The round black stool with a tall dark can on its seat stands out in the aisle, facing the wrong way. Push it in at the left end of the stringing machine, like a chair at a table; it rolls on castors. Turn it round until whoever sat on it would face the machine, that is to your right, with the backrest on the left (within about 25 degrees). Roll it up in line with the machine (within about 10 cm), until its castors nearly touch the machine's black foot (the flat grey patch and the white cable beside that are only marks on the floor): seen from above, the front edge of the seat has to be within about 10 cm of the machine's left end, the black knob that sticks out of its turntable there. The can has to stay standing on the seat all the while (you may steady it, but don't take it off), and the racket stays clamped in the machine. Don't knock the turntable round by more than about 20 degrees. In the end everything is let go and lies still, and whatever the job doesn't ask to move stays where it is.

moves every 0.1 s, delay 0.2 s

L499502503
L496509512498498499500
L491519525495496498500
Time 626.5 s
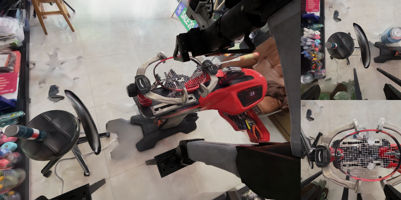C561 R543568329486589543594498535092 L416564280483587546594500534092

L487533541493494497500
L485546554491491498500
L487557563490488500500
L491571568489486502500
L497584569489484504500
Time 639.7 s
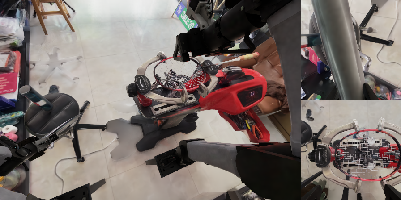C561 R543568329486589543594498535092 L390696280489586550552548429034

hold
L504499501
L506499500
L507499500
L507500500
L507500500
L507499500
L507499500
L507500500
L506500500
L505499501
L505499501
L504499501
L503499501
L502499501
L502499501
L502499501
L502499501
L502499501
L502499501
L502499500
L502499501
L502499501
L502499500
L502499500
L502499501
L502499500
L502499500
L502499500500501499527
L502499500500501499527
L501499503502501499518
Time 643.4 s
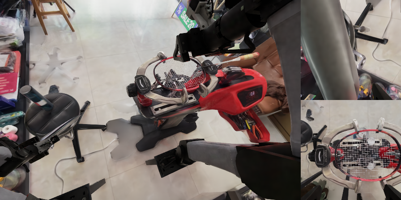C561 R543568329486589543594498535092 L392697277490589545553544427067

L501456500497479500500
L500456496495473500500
L499460492493469499500
L499471488492467498500
L498479487491466498500
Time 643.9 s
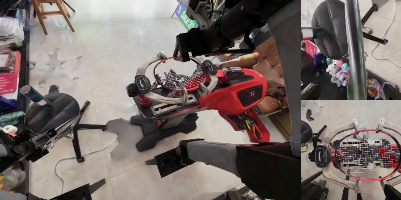C561 R543568329486589543594498535092 L394681279483589543563543435091

L498492486496458492500
L498499486503451488500
L496502489510440484500
L494500495515432482500
L494499497518427481500
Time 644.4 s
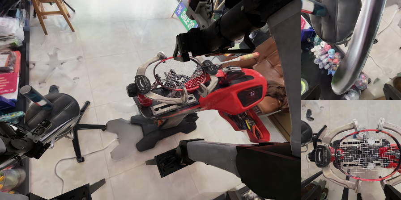C561 R543568329486589543594498535092 L395675277476592530588534467091

L493498499520424480500
L492498501521423481500
L492497501521422481500
L492497501521422481500
L492497501521422481500
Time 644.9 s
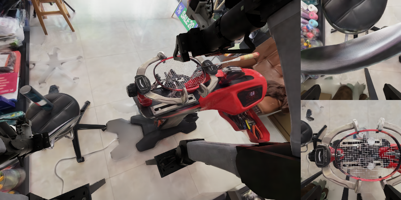C561 R543568329486589543594498535092 L396675275476593528587507550091

L491497501522422481500
L491497502522422481500
L491497502522422481500
L491497502522422481500
L492497502520428483500
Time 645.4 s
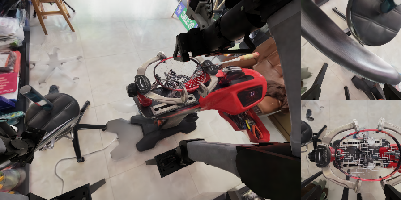C561 R543568329486589543594498535092 L396675275476593527512476596091

L492497502518434485500
L492497501513454491500
L492497501508471496500
L492497502505484500500
L492497502503490502500
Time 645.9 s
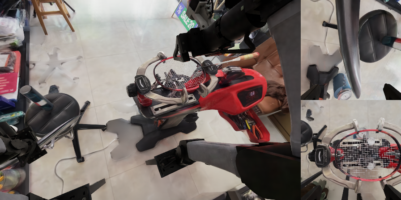C561 R543568329486589543594498535092 L396675275477594526440465572091

L492497501502494503500
L492497502502495503500
L492497502501497504500
L492497502501498504500
L494498501501499503500
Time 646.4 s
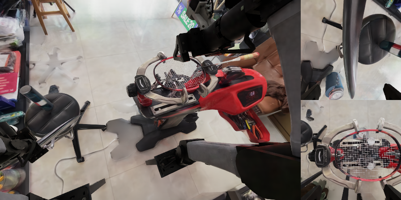C561 R543568329486589543594498535092 L396675275476593526432465564091

L496499501
hold
hold
hold
hold
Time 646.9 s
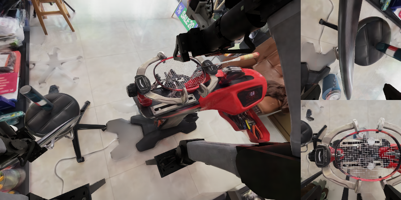C561 R543568329486589543594498535092 L394675275473592527432462563091

L499509500
L498517502
L497531504
L495540505
L493532508
L491525510501501502495
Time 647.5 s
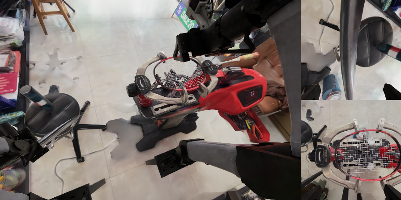C561 R543568329486589543594498535092 L395680275473593526432463563091

L490521510501500502495
L492523508500500501490
L494522505500500500492
L496519503
L497517502500500499490
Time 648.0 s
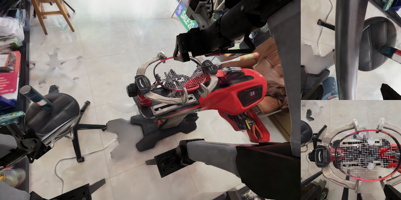C561 R543568329486589543594498535092 L392689278472592527433461563082

L498516502499501499495
L498516502499501499494
L499517501
L500517500
L500515499499500499490
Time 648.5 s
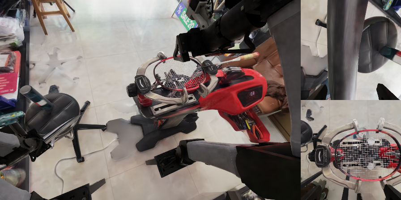C561 R543568329486589543594498535092 L390692280472592527433461563071

L501512499499500499495
L501510499499501499490
L501509499499500499490
L501509498499500499490
L501509498499500499490
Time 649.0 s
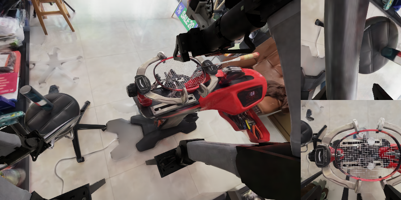C561 R543568329486589543594498535092 L390694280472592527433461563058

L502508498499500499490
L501504499499500499490
L500502500500500500490
L500500500500500500490
L501501499500500500490
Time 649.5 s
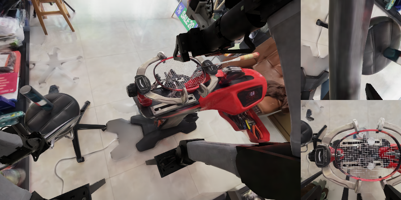C561 R543568329486589543594498535092 L390696280473592527433462563039

L501500499500500500490
L500500499500500500490
L500500499500500500495
L500500499500501500495
L500500499500501500495
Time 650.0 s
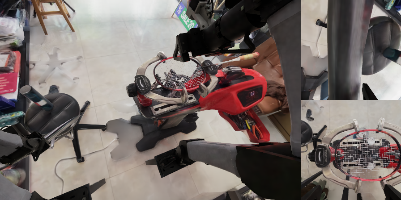C561 R543568329486589543594498535092 L390696280473592527433462563032

L500500499500500500505
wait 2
L500500499500504500490
L499500499500507500490
L498500498500512500490
L497501499499516500490
L497500499499520500490
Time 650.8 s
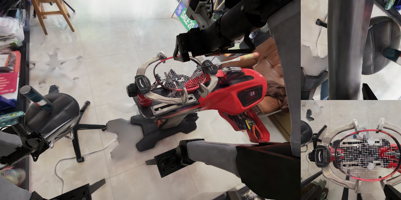C561 R543568329486589543594498535092 L390696279473592527433461563031

L499499500499524500490
L499501501498529500490
L499502503498533500490
L499502503498534501490
L501499502497534500490
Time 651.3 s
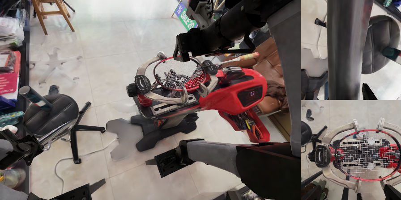C561 R543568329486589543594498535092 L384696276475592531438460568031

L503501502497536500490
L503500502497537500490
L500501504498539500490
L500499502498541500490
L495497503497548500490
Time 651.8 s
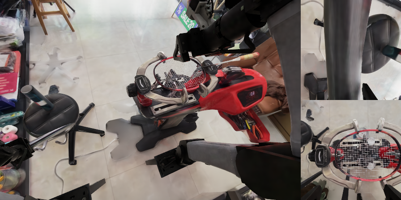C561 R543568329486589543594498535092 L377696274478591534449459576031

L490496501497553501490
L497498502497551501490
L504500505497549500490
L508501508497550499490
L510503510498550499490
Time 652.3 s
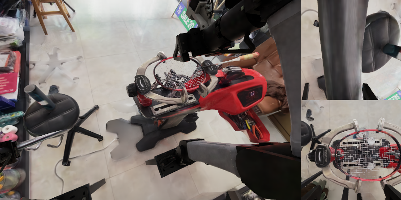C561 R543568329486589543594498535092 L365696272486591538469459586032

L513504511498550499490
L516504509497549498490
L514503511496556497490
L511503510496559498490
L521505508497556499490
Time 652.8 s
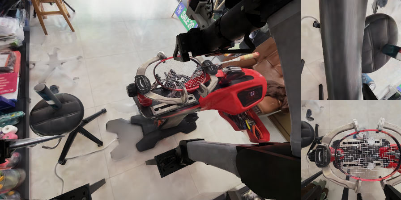C561 R543568329486589543594498535092 L357696274495591541491458590032

L532507505495553497490
L537508504495552496490
L538510504494551496490
L540510504494550497490
L540509505494549497490
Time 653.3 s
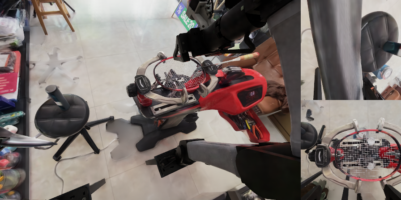C561 R543568329486589543594498535092 L349696279508590542527457586032

L541508504494548497490
L540508504493547498490
L542507502493546499490
L542509501493545499490
L542511499493543500490
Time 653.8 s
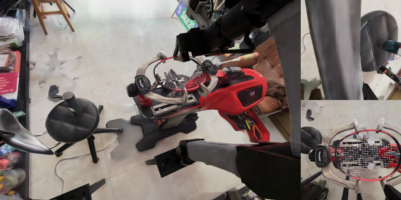C561 R543568329486589543594498535092 L352696285522590537554457572033

L540512498494541500490
L535513494494535501490
L531513492494532501490
L527513491494528502490
L523511490494526502490
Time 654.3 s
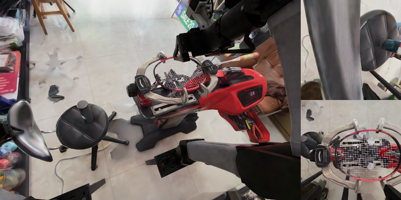C561 R543568329486589543594498535092 L361696290533590530572456554032

L518510489494522502490
L518511491494521503490
L519513492494522503490
L518512493494521503490
L518510493494521503490
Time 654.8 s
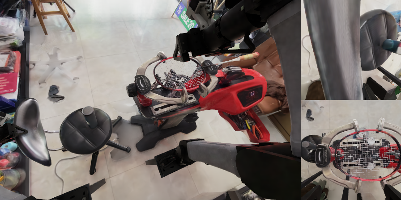C561 R543568329486589543594498535092 L364696290536590525578456545032

L518509492494521503490
L517509492494521503490
L516508491494521503490
L516507491494520503490
L515506491494520503490
L500500500500500500490
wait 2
L502500501
L502500501
L502500501
L502500501
hold
L502500500
L503500499500502500490
L506500498500504500490
L510500497500506500490
L513500496500509500490
L517500496500511500490
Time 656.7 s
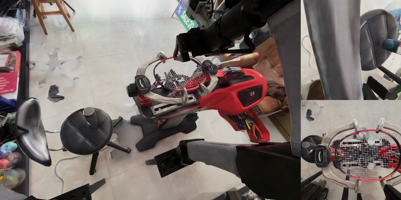C561 R543568329486589543594498535092 L365696290537590525578456544032

L520500495499513500490
L523500495499516500490
L525500495499518500490
L527500495499520500490
L529500494499521500490
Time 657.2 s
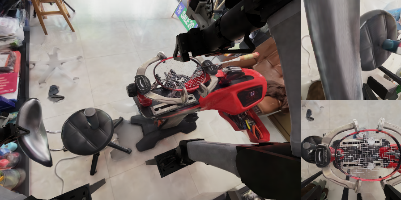C561 R543568329486589543594498535092 L367696290537590525579456543032

L530500494499523500490
L529500494499522500490
L527500494499521500490
L523500494499519500490
L519500494499517501490
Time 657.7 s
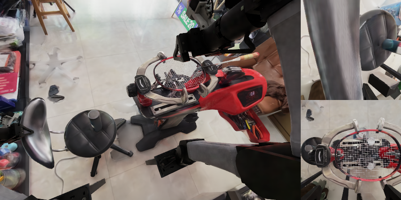C561 R543568329486589543594498535092 L372696290538589523581455538032

L516500494499516501490
L513500494499514501490
L511500495499513501529
L511500495499513501529
L511498496499509499518
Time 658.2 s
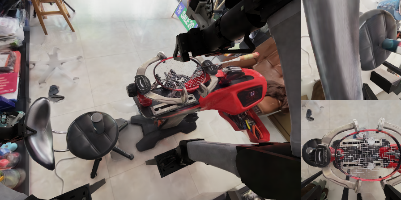C561 R543568329486589543594498535092 L375696290539590520584456533037

L508495499500503497500
L504494499500498496500
L504494498499497496500
L499484497499496496533
L494475497500497497533
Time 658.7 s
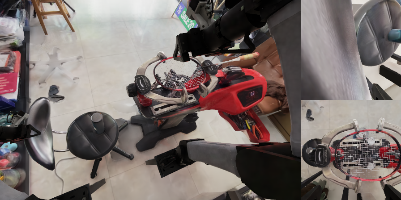C561 R543568329486589543594498535092 L377697289538591514589459522059

L487456498500497498517
L479437499502497500500
L477421502503497501500
L480414503503498502500
L489438502
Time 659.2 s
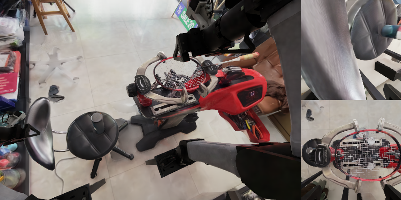C561 R543568329486589543594498535092 L376688286542590512587456524091

L496464501
L499485499
L499491499
L497492501
L496493502
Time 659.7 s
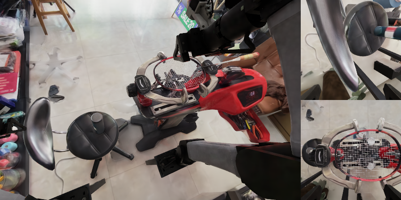C561 R543568329486589543594498535092 L373672287541590513587457523091

L495493502
L494493503
L494494503
L495495503
L498496503
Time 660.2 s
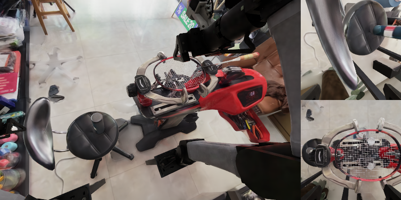C561 R543568329486589543594498535092 L373671286542590513587456524091

L499496504
L499496503
L499497503
L499498502
hold
hold
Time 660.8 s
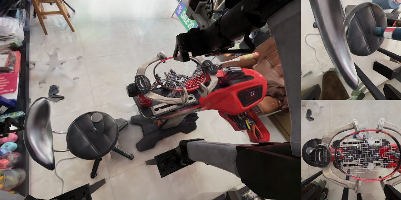C561 R543568329486589543594498535092 L372670287541590514587457524091

hold
hold
hold
hold
hold
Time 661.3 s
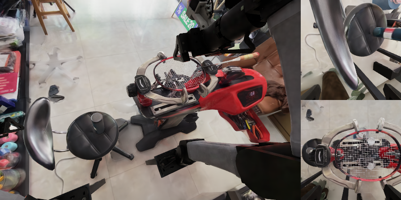C561 R543568329486589543594498535092 L372670287541590515587457524091

hold
hold
hold
hold
hold
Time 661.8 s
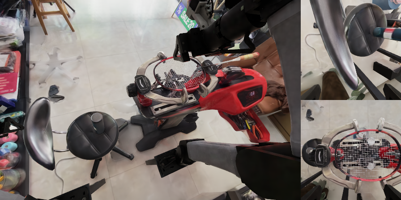C561 R543568329486589543594498535092 L372670287541590515587457524091

hold
hold
hold
hold
hold
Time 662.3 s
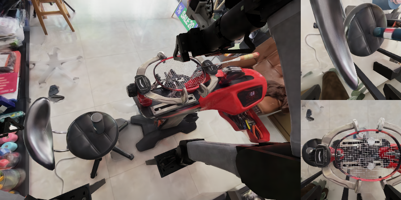C561 R543568329486589543594498535092 L372670287541590515587457524091

done
